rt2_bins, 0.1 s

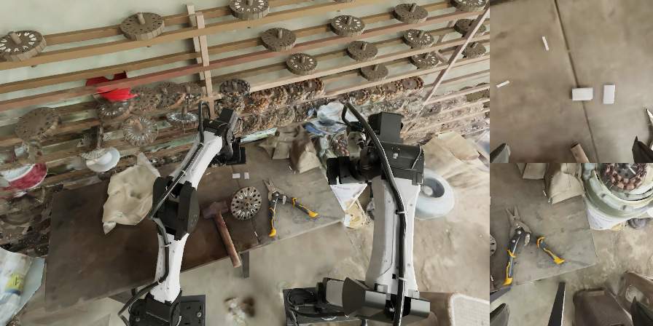R 271 -280 307, 47 -2 -88, -1 -100 2, 92. L 462 39 107, 22 -9 -97, -1 -100 9, 91. Camera -102 0 912, 57 -2 -82, -6 -100 -2

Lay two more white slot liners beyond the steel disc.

1 128 128 128 128 128 128 0 128 128 128 128 128 128 0
